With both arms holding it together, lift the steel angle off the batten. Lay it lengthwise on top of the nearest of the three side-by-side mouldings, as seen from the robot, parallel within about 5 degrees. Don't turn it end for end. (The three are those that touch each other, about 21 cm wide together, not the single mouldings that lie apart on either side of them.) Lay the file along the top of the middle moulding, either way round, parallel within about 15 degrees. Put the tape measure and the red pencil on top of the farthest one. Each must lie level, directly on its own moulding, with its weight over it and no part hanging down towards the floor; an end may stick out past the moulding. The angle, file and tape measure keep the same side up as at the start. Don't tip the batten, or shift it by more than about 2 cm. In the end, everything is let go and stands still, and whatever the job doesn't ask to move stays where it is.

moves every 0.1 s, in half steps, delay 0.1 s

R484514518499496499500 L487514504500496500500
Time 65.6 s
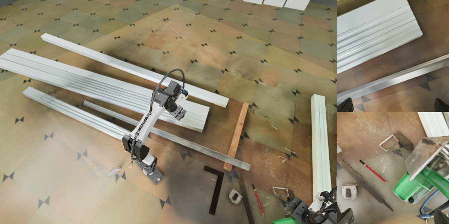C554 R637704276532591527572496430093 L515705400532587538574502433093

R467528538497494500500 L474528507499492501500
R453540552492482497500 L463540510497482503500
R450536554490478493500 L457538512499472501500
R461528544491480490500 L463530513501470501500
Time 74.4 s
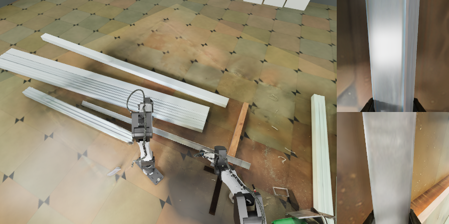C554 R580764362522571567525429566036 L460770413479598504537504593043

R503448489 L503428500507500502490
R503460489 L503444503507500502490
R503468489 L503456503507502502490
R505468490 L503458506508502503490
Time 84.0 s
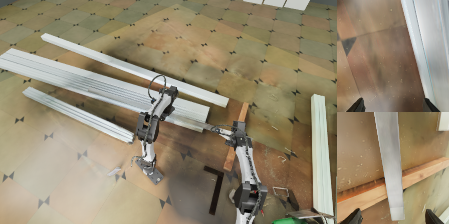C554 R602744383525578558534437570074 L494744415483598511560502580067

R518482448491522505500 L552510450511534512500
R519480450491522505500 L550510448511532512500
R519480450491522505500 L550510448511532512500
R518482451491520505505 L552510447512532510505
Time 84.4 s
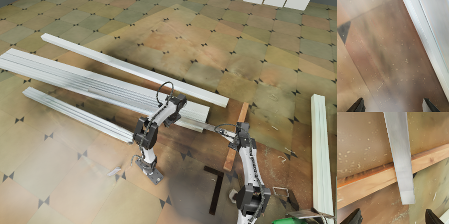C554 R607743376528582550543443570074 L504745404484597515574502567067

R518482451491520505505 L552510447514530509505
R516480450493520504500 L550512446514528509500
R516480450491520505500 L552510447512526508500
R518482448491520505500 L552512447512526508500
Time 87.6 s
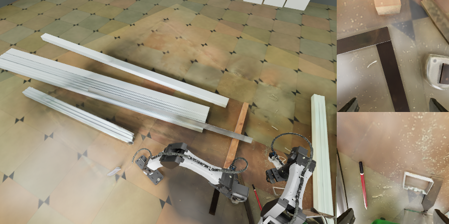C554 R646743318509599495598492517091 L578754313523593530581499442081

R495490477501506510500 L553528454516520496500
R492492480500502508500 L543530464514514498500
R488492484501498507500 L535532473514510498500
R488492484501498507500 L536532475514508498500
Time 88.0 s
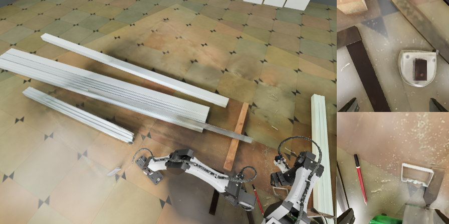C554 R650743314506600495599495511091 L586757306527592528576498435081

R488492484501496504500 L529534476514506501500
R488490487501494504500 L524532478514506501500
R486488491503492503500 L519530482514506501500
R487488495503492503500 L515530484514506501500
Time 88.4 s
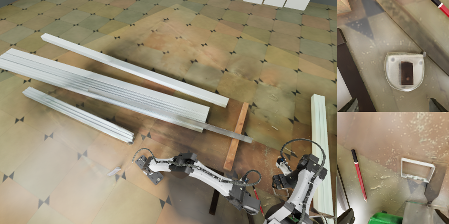C554 R651743311504600494600497509091 L591759303528592528575497434081

R487488495503494503500 L516528485514504501500
R487490495503494503500 L515530484514504501500
R486490497503494503500 L512528486514504501500
R485490498503494503500 L507528490514504501500
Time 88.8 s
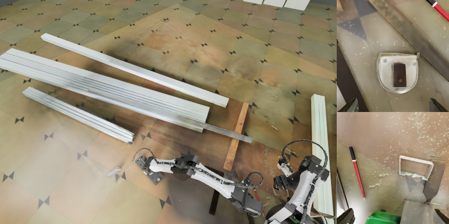C554 R652743309504600494600497509091 L593760301528592528575497434081

R483488502503492503500 L506526492514504501500
R481488503503492503500 L506524492513504499500
R481488503503492503500 L506524492513504499500
R481488503503494503500 L505524493513504499500
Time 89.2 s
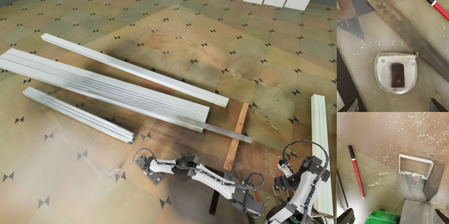C554 R653743309504600494600497509091 L593760300527592528575498433081

R483490502503494503500 L505524493513504499500
R484494501 L505524493513504499500
R489500500 L505524493513504499500
R493504501 L505520493511504500500
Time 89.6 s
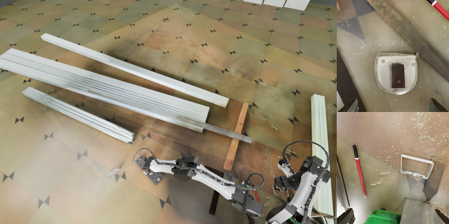C554 R651741309503600496599497511091 L593761300527592529574499433081

R496504501 L504512496507502499500
R497504503 L507500502
L504494504
L503496503
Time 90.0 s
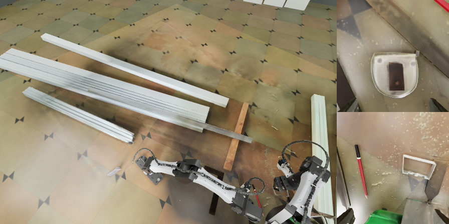C554 R651741309502600495599498512091 L594764299527590533573502432081

L501496501
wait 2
L510514507499506499500
L518530516499512499500
L520544519499514499500
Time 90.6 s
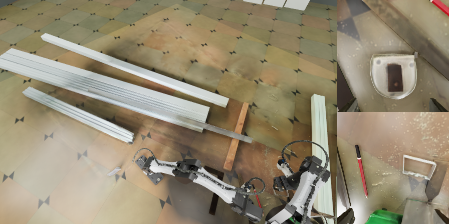C554 R651741309502600495599498512091 L594765299529590532572502431081

L523544522499514499500
L525532518496510496500
L524528511494506497500
L515524505494504497500
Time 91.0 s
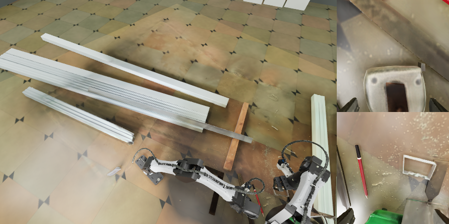C554 R651741309502600495599498512091 L597772303530590532568504427081

L510522502
L503526503
L500522503
L498520504
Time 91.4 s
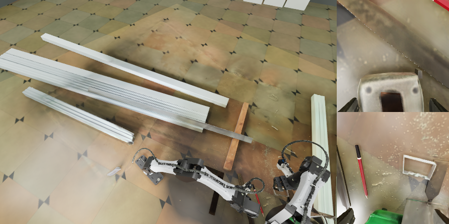C554 R651741309502600495599498512091 L599773303533589531567502426081

L497518503497498506500
L496518504497498506460
L496518504497498506460
L497518503496498504460
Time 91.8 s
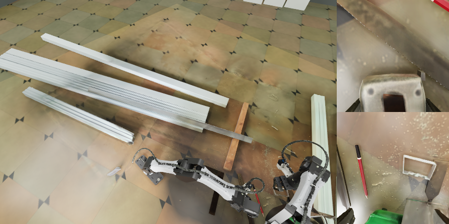C554 R651741309502600495599498512091 L599773303533589531567502426068

L497516503496498504460
L496516501496500504460
L496506501497500506490
L493496501
L492476500
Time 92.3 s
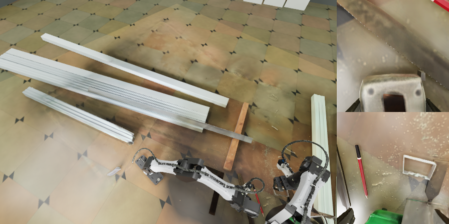C554 R651741309502600495599498512091 L599773303533589531567501426068

L490458495
L489446494
L492436491
L493448493
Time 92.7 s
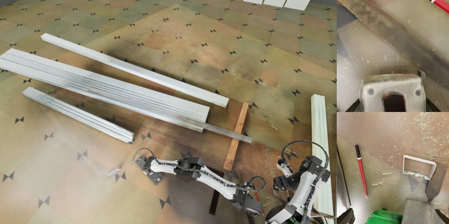C554 R651741309502600495599498512091 L598770303530591529567502426068

L492460494
L492472494
L495474494
L496472493
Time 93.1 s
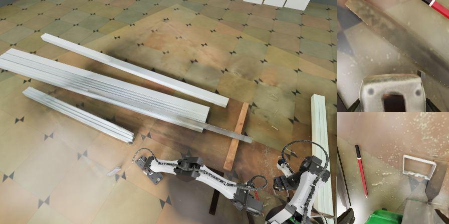C554 R651741309502600495599498512091 L598768303529591530567503426068

L498472491
L500472494500500494490
L503474497499498493490
L504474496499498493490
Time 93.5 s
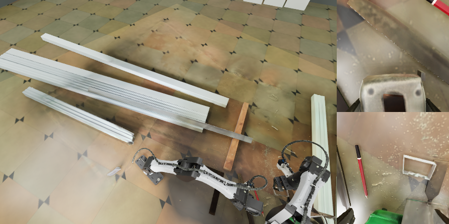C554 R651741309502600495599498512091 L597767304528591530567504426068

L503476497499500493490
L503478497499500493490
L503482497
L501492499
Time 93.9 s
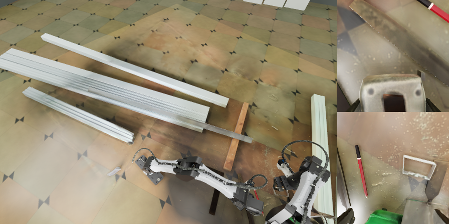C554 R651741309502600495599498512091 L598765303530591529568502426068

L500504500
L499512501
L498512504
L498512504
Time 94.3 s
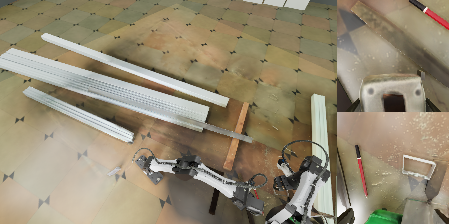C554 R651741309502600495599498512091 L598763303531590529567501426068

L499510501
L501506501
L503506500
L500506500
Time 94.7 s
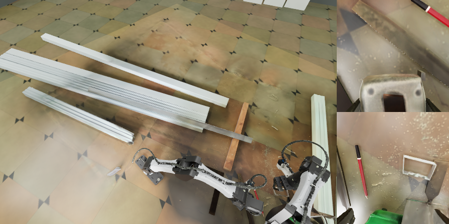C554 R651741309502600495599498512091 L597764303531590530567501426068

L500506500
L500506500
L500506500
L500506500
L494492520
L490478539
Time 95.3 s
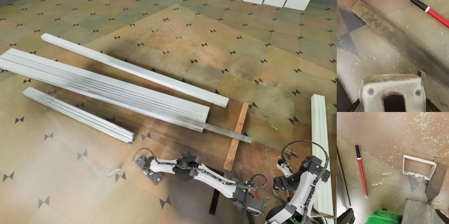C554 R651741309502600495599498512091 L597764303531590530567501426069

L483460562
L487430574
L492412580496500493490
L492410580496502493490
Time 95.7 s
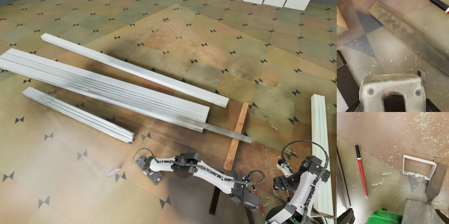C554 R651741309502600495599498512091 L594762311528591532568505427069

L487424574497504497490
L478436574497506503490
L481452556497506503490
R482500492 L476456560496506504490
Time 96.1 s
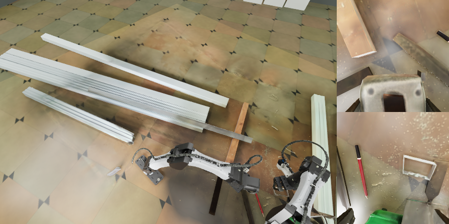C554 R651741309502600495599498512091 L594751323531589532569502428069

R464502487 L473458565494508503490
R448496482 L470456574494508503490
R440482485509502492489 L471458584494506500490
R435480486513504488489 L475462582494506500490
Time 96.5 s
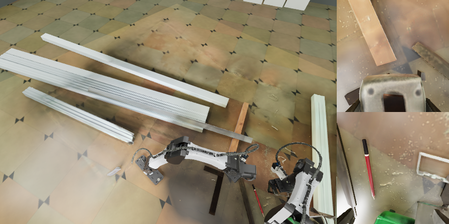C554 R645747306497599489599504512091 L590748333529590533569504428069

R431490484513506488493 L477472578493508498490
R434504487512506489484 L481482577493508498490
R437512490512508489485 L483488579493510495490
R438516489512508489492 L485488579492510494490
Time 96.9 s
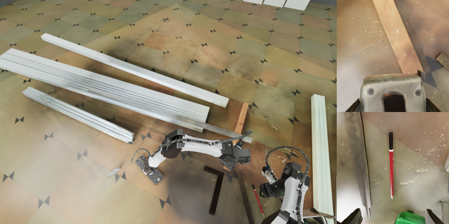C554 R631750301498599490599503513070 L585745349526591533570506429069

R444518492512508489490 L488488579493510493490
R448520494513508491490 L491486579493510490490
R452522495513508491494 L491486576493510490490
R465522500513508491500 L491488576495510491490
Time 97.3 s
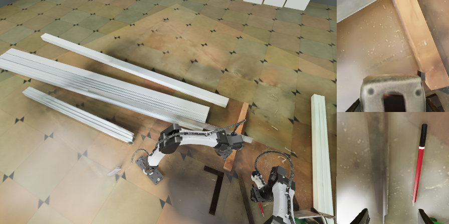C554 R619757296499599489599502511057 L581747364525591532570506429069

R479518506513506491500 L494486576496512490490
R490516512513506491500 L494486576495512488490
R498506513512506492500 L492486578495512488490
R502494511512504492500 L492484578495510488490
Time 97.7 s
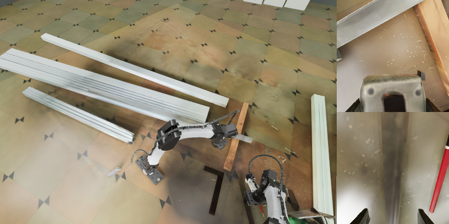C554 R614763295500599490600501510057 L577748378524592532570506429069

R507486513513504493500 L492484578495512488490
R505484512510502493500 L494488579496512490490
R504482507509502495500 L495490580496512490490
R504482507509502495500 L498492581498512489490
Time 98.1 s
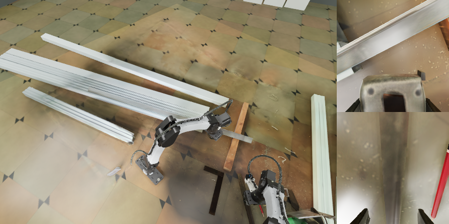C554 R614764295501600492600500509057 L573748392525592531570505429069

R503482506507502496500 L504494584498512489490
R503480506507500496500 L508498585498512489490
R503484503506500497500 L509498587498512489490
R503488503 L506498587498512489490
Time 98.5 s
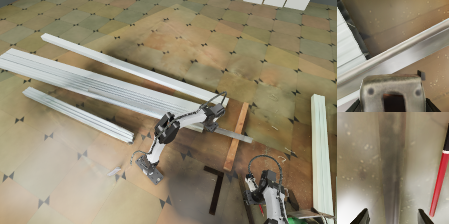C554 R614763296502600494600498508057 L568749405525592531570505429069

R501494501 L505498588498512489490
L503498589498512489490
L502500588496510490490
L499500588496510490490
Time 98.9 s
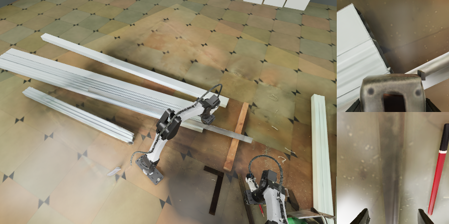C554 R614762296503600495600498508057 L566750420526591531570505429069

L496502585496512493490
L494504582496512493490
L492506580495512494490
L491510579493510493490
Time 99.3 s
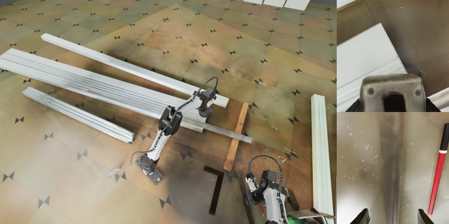C554 R614762296503600495600498508057 L563751435526591532570505428069

L491520576493510493490
L492530565493510493490
L494532552493510493490
L500528541493510493490
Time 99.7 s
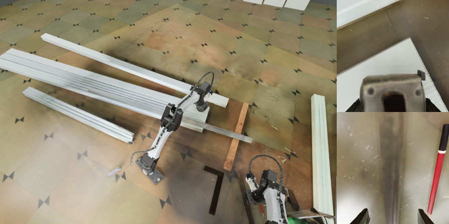C554 R614762296503600495600498508057 L560755448526591532570505428069

L506522530495510491490
L508520523496510490490
L508518517496508490490
L509518516498508489490
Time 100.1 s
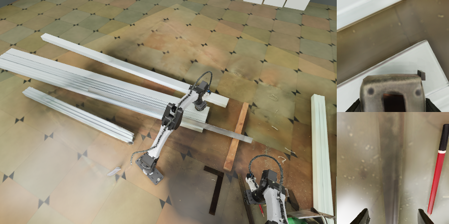C554 R614762296503600495600498508057 L558759452525592530569505427069

L512518519498506489490
L513516520499506487490
L512516519498506489490
L512516519499506487490
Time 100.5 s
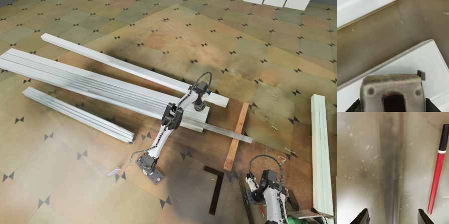C554 R614762296503600495600498508057 L558761453525592529568505427069

L512518519498506489490
L512518516498506489490
L511518512496506490490
L509518510498506491490
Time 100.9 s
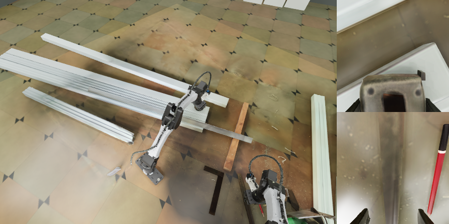C554 R614762296503600495600498508057 L558761455527592530568504427069

L509518510498504491490
L509518510498504491490
L508518509496504493490
L507518505496504493490
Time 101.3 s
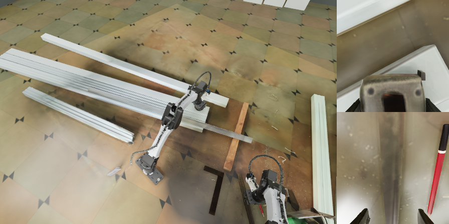C554 R614762296503600495600498508057 L559761455528591530568504426069

L504518502496504496490
L503518497494502497490
L500516494
L500516492494502503490
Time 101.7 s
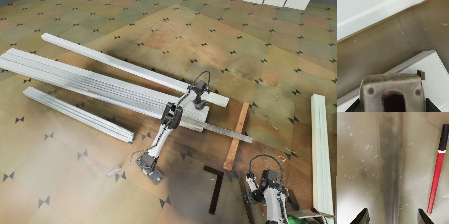C554 R614762296503600495600498508057 L560761457532590530567502426069

L499516490494502503490
L498516491494500503490
L498516491494500503490
L499516490494500503490
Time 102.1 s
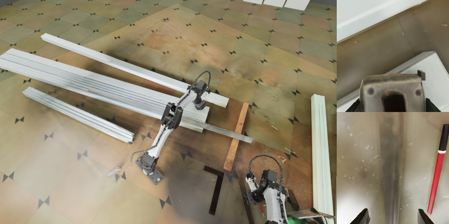C554 R614762296503600495600498508057 L560761457532590530567502425069

R499520501 L498512489494500503490
R497540503 L498506489494500503490
R494556503 L496502487494500503490
R493570498 L496498487494500503490
R494564500 L496498487494500503514
R497554503 L496498487494500503512
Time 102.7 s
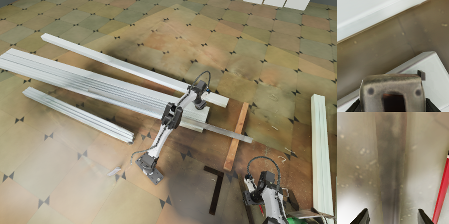C554 R614768296502600495600498508057 L560761457532590530567502425069

R497542503 L496492487494500503525
R496536501 L498474491499500501514
R496528498 L499440496506500497508
R494524497 L499412499513498493500
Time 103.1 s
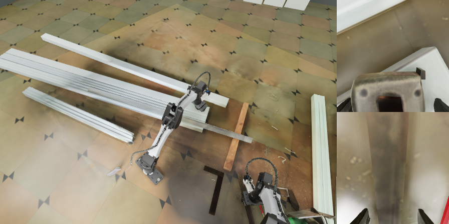C554 R614773297503600496600497509057 L559764455531591526566499425092

R492520494 L502384493516498491500
R492520491 L503356486517498489500
R491518490 L505358487519498488500
R491518490 L505344487520498487500
